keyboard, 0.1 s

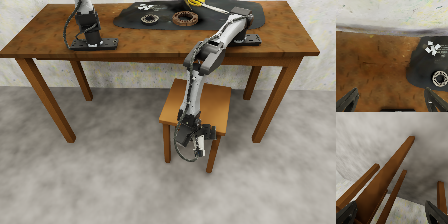R 161 877 612, 46 87 17, -88 42 22, 93. L -379 227 1146, 1 89 46, 100 -3 4, 93. Camera 539, -2 75 67, 100 2 0

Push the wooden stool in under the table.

R> d9 w3 q2 l1
